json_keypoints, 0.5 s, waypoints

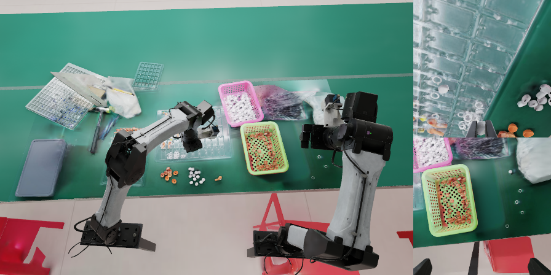R 275 -355 321, 46 0 -89, -1 -100 -1, 95. L 338 49 70, -1 4 -100, -91 -42 -1, 10. Camera -85 -42 976, 46 3 -89, 6 -100 0
{"right": {"points": [219.9, -355.1, 427.7, 275.2, -297.3, 321.5, 273.8, -411.9, 320.2]}, "left": {"points": [339.4, 43.9, 189.9, 324.4, 42.7, 70.0, 351.3, 55.0, 70.1]}}

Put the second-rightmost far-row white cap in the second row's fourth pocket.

{"right": {"points": [219.9, -355.2, 427.7, 275.3, -297.4, 321.5, 273.9, -412.0, 320.3]}, "left": {"points": [371.3, 63.7, 180.1, 355.9, 71.4, 60.6, 382.4, 75.3, 60.4]}}
